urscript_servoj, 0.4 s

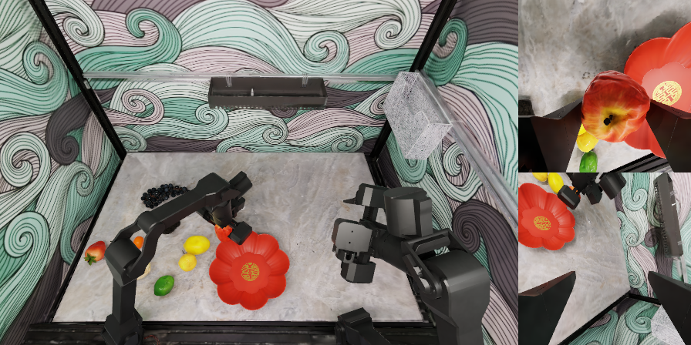R joints 16 51 94 -84 -5 -68, 164 -242 381, 70 29 -65, 71 -19 68, 86. L joints -41 115 99 -73 -3 -4, 297 53 106, 5 2 -100, -61 -79 -5, 60. Camera -128 -56 894, 65 0 -76, -1 -100 0
servoj([0.2802, 0.8931, 1.6457, -1.4644, -0.0915, -1.1792]) # right
rq_move(0) # right
servoj([-0.7235, 2.0043, 1.7282, -1.2675, -0.0535, -0.0679]) # left
rq_move(76) # left

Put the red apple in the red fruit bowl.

rq_move(1) # right
servoj([-1.0024, 2.0179, 1.7604, -1.3106, -0.0073, -0.0193]) # left
rq_move(198) # left
